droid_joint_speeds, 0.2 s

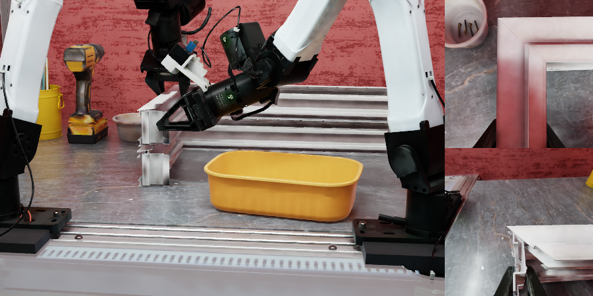R joints 48 103 50 25 -36 -17, 236 99 117, 4 91 -41, 100 -5 0, 11. L joints -27 111 92 -46 -13 -23, 428 121 131, 46 1 -89, -4 -100 -2, 37. Camera -870 -114 351, 96 10 -24, 10 -99 0

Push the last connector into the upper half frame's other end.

[-0.02, -0.03, -0.02, 0.00, 0.00, -0.01, 0.75, 0.00, 0.00, 0.00, 0.00, 0.00, 0.00, 1.00]
